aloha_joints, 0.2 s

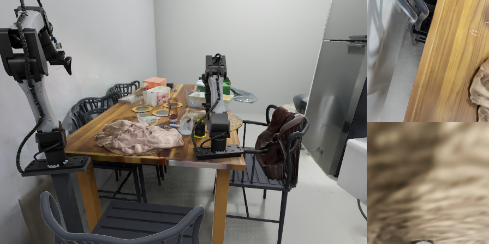R joints -10 138 111 -84 0 0, 370 -379 19, -35 6 -94, -17 -99 1, 16. L joints 12 76 98 -85 6 10, 271 347 314, 46 -1 -89, 0 -100 2, 93. Camera -727 -57 451, 92 -14 -37, -15 -99 0
[0.204, 1.333, 1.706, -1.475, 0.110, 0.177, 1.00, -0.183, 2.410, 1.940, -1.461, 0.006, -0.008, 0.18]

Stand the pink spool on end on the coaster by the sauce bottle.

[0.204, 1.333, 1.706, -1.475, 0.110, 0.177, 1.00, -0.183, 2.404, 1.962, -1.488, 0.006, -0.008, 0.14]
